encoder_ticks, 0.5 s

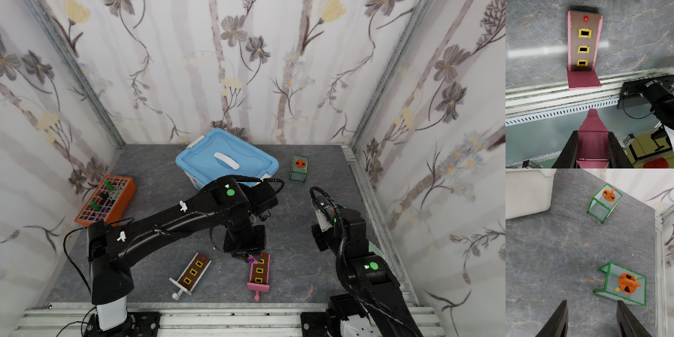R joints 9 40 31 -30 5 -19, 256 -280 167, 78 4 -62, 29 -91 31, 45. L joints -62 113 111 -83 21 -59, 138 -65 189, -27 -25 -93, 0 -97 26, 28. Camera -57 -60 803, 63 -1 -77, 0 -100 1
2148,2503,2404,1708,2103,1827,45,1347,3332,3310,1105,2292,1372,28

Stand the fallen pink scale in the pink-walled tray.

2108,2498,2426,1666,2059,1770,45,1259,3415,3254,1194,2165,1344,26
